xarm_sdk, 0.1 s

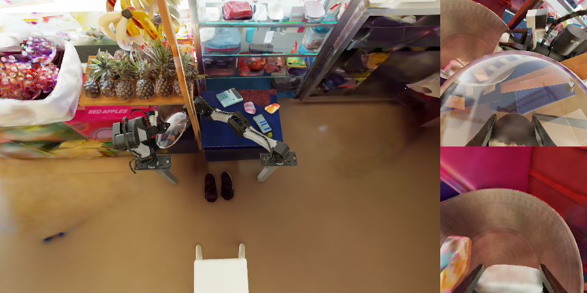R 449 209 157, 44 80 -40, 87 -49 -1, 57. L 243 304 283, 59 -57 -57, -19 -78 59, 40. Camera -338 -14 1498, 33 -1 -94, -3 -100 0
right.set_servo_cartesian([448.7, 208.7, 157.2, -178.2, -66.4, 59.1])
right.set_gripper_position(516)
left.set_servo_cartesian([243.2, 304.5, 283.1, 133.7, -34.8, 17.5])
left.set_gripper_position(365)

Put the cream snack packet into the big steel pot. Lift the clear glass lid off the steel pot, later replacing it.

right.set_servo_cartesian([449.9, 205.3, 152.0, -179.1, -65.6, 59.3])
right.set_gripper_position(144)
left.set_servo_cartesian([243.3, 304.5, 283.2, 133.6, -34.9, 17.5])
left.set_gripper_position(0)
